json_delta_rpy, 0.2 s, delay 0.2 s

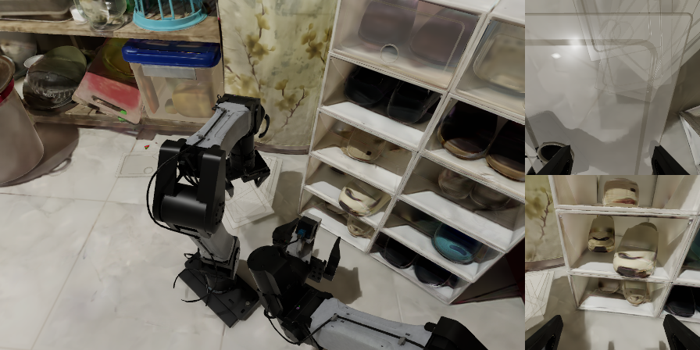R 173 179 166, 97 21 -11, 21 -98 2, 94. L 179 404 128, -1 0 -100, 93 -37 -1, 69. Camera -196 5 786, 50 45 -74, 67 -74 0

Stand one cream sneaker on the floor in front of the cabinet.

{"right": {"position": {"x": 25.1, "y": -0.9, "z": -7.7}, "rotation": {"roll": -0.1, "pitch": 1.2, "yaw": -2.1}, "grip": 1.00}, "left": {"grip": 0.63}}
